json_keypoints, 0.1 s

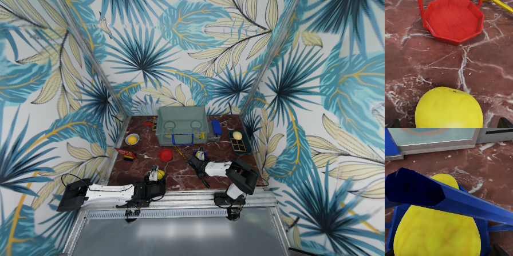R 272 -134 38, 73 -12 -67, -14 -99 3, 81. L 146 165 49, 75 -14 -64, -12 -99 7, 91. Camera -105 -34 923, 60 -4 -80, -3 -100 3
{"right": {"points": [184.5, -119.8, 118.9, 278.7, -84.3, 36.3, 265.0, -184.4, 39.5]}, "left": {"points": [55.2, 181.6, 125.7, 139.0, 110.6, 52.2, 152.4, 220.1, 45.0]}}

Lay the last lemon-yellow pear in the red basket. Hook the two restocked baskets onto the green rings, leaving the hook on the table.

{"right": {"points": [164.8, -113.6, 160.1, 266.0, -78.5, 85.8, 248.3, -179.0, 84.3]}, "left": {"points": [67.2, 177.2, 111.4, 146.9, 105.3, 33.9, 165.2, 215.6, 30.9]}}
